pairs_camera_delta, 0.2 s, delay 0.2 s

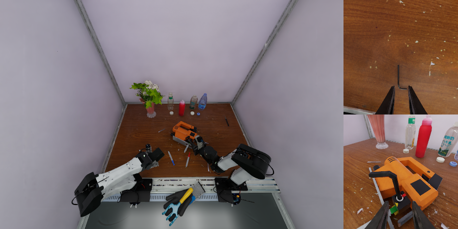R 162 206 870, -49 -47 73, 86 -39 32, 36. L -146 334 812, -8 33 94, 97 -17 15, 20. Camera 895, 1 -63 -78

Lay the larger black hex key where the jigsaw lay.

R: position x=-4 y=-10 z=-9 rotation rx=+2.7 ry=-1.9 rz=+0.5 grip=-1 | L: position x=+0 y=+0 z=+0 rotation rx=+0.1 ry=+0.0 rz=+0.0 grip=-1
